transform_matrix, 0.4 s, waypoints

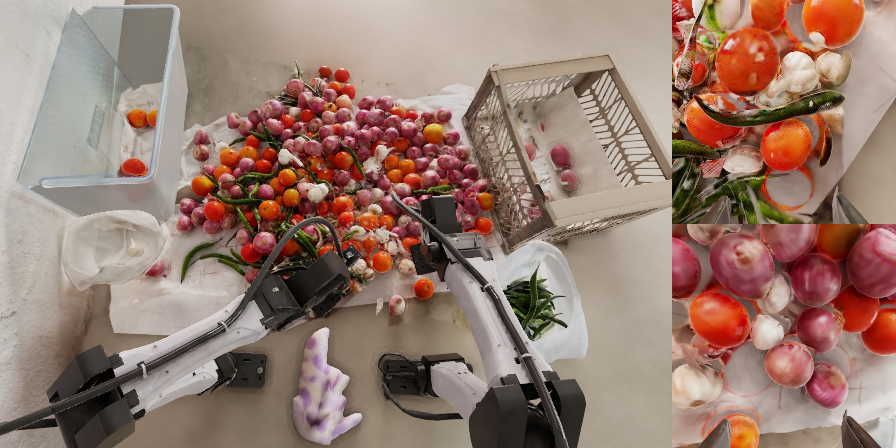R 262 -243 90, 25 -24 -94, 24 -92 30, 61. L 191 0 89, 34 -31 -89, -72 -69 -4, 54. Camera 53 -13 837, 34 0 -94, 4 -100 1
right matrix: 0.939 0.240 0.245 0.262 0.298 -0.924 -0.239 -0.243 0.169 0.298 -0.939 0.090; gripper: 0.061
left matrix: 0.604 -0.722 0.337 0.191 -0.655 -0.691 -0.306 0.000 0.453 -0.036 -0.891 0.089; gripper: 0.054

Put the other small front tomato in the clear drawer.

right matrix: 0.940 0.253 0.228 0.273 0.306 -0.922 -0.237 -0.262 0.151 0.292 -0.944 0.033; gripper: 0.060
left matrix: 0.601 -0.735 0.314 0.205 -0.680 -0.676 -0.283 -0.016 0.420 -0.043 -0.906 0.031; gripper: 0.053
